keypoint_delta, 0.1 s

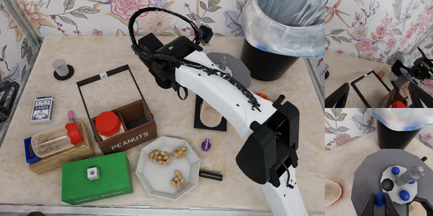R 104 513 435, 57 56 60, 76 -6 -65, 17. L -385 449 330, 53 -7 85, 69 -55 -48, 92. Camera 710, -2 86 51, 100 2 0

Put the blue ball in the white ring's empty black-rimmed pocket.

R513487502500498501493503505 L500500500497502502504498498
